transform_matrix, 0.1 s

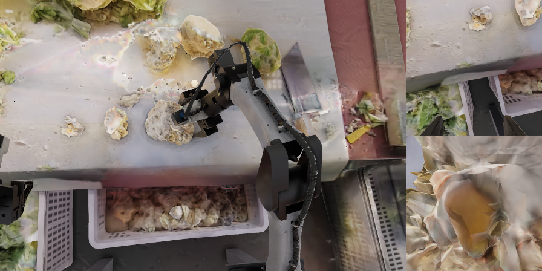R 425 -40 18, -17 54 -83, 90 43 9, 90. L 251 313 194, 39 -8 -92, -17 -99 1, 57. Camera 201 39 771, 23 -16 -96, -5 -99 15
right matrix: -0.400 0.901 -0.170 0.425 0.729 0.425 0.536 -0.040 0.555 0.090 -0.827 0.018; gripper: 0.090
left matrix: 0.905 -0.169 0.390 0.251 -0.150 -0.986 -0.078 0.313 0.398 0.012 -0.917 0.194; gripper: 0.057

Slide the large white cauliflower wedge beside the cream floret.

right matrix: -0.429 0.885 -0.179 0.417 0.730 0.457 0.509 -0.035 0.532 0.088 -0.842 0.021; gripper: 0.093
left matrix: 0.906 -0.170 0.389 0.251 -0.151 -0.985 -0.078 0.313 0.397 0.012 -0.918 0.193
